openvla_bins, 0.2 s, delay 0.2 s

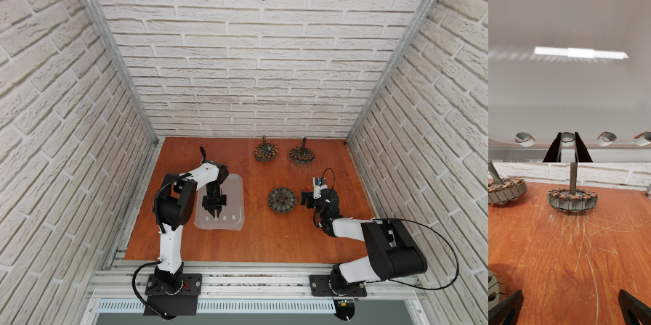R 321 133 941, 1 -40 92, 100 -6 -4, 92. L -126 237 907, 1 88 48, 100 -4 4, 12. Camera 886, 2 -63 -78

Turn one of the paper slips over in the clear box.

128 128 128 128 128 128 255 130 117 128 145 127 125 24
